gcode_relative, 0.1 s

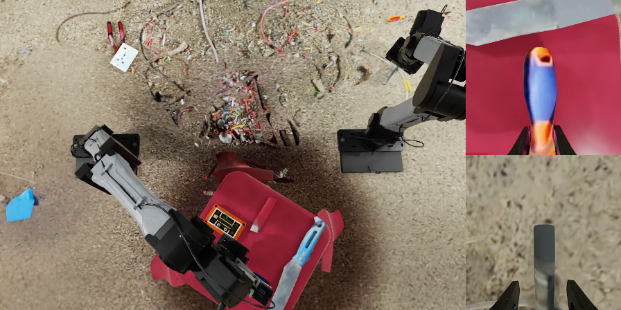R 262 -524 27, 32 -27 -91, -65 -76 0, 45. L -341 13 245, -26 -38 -89, -83 56 0, 23. Camera -255 21 1019, 21 0 -98, -2 -100 0

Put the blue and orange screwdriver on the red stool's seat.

T1 G91 G1 X1.1 Y-0.7 Z-2.9 A0.0 B0.0 C0.0 S45.8
T2 G91 G1 X-0.1 Y-0.5 Z-2.3 A0.0 B0.0 C0.0 S0.0
